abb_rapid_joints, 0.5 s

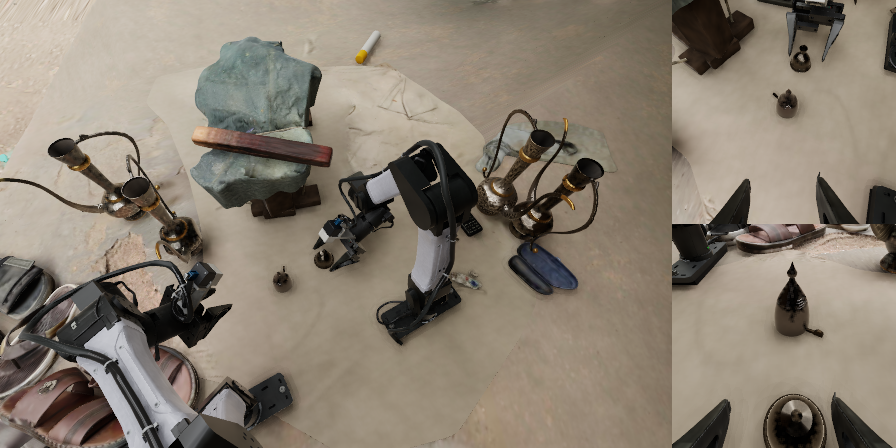R joints -2 105 42 -41 -64 -102, 223 -83 41, -8 90 -42, 100 7 -4, 70. L joints 20 65 53 -80 46 92, 189 171 179, 22 -68 -70, -94 -33 1, 44. Camera -78 51 823, 42 -23 -88, -48 -88 0
T_ROB_R: MoveAbsJ [-1.6,105.4,42.2,-40.5,-63.8,-102.2], vmax, fine, tool0;
T_ROB_R: g_MoveTo 69.9;
T_ROB_L: MoveAbsJ [20.1,65.5,52.9,-79.6,45.8,91.6], vmax, fine, tool0;
T_ROB_L: g_MoveTo 44.4;

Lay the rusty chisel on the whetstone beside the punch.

T_ROB_R: MoveAbsJ [-21.7,75.0,24.3,-34.7,-60.6,-63.1], vmax, fine, tool0;
T_ROB_R: g_MoveTo 70.2;
T_ROB_L: g_MoveTo 45.2;
